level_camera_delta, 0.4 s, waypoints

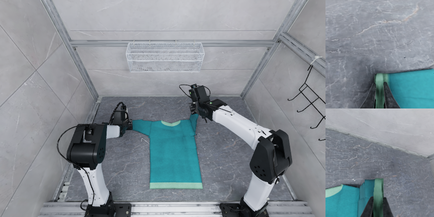R 203 598 533, 16 65 74, 94 -33 9, 11. L -234 782 533, -1 72 70, 100 -1 3, 11. Camera 799, 0 77 64, 100 0 0

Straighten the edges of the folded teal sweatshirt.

R416526480496507475489 L497500498500499501489
